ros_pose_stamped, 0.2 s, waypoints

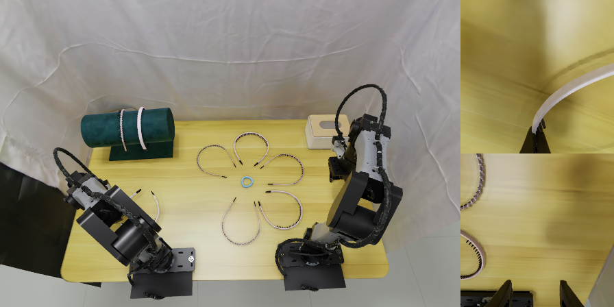R 205 -338 116, -5 0 -100, 1 -100 0, 45. L 129 378 32, -2 -1 -100, 39 -92 0, 3. Camera -161 26 925, 51 -2 -86, -5 -100 0
right_pose: {position: {x: 0.2051, y: -0.3376, z: 0.1158}, orientation: {x: 1.000, y: 0.004, z: -0.024, w: 0.000}}
right_gripper: {position: 0.0446}
left_pose: {position: {x: 0.1295, y: 0.3775, z: 0.0324}, orientation: {x: 0.980, y: 0.201, z: -0.009, w: 0.003}}
left_gripper: {position: 0.0033}

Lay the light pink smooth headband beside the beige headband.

right_pose: {position: {x: 0.2091, y: -0.3468, z: 0.1218}, orientation: {x: 1.000, y: 0.000, z: -0.006, w: 0.001}}
right_gripper: {position: 0.0435}
left_pose: {position: {x: 0.1306, y: 0.3783, z: 0.0532}, orientation: {x: 0.979, y: 0.202, z: -0.005, w: 0.003}}
left_gripper: {position: 0.0000}
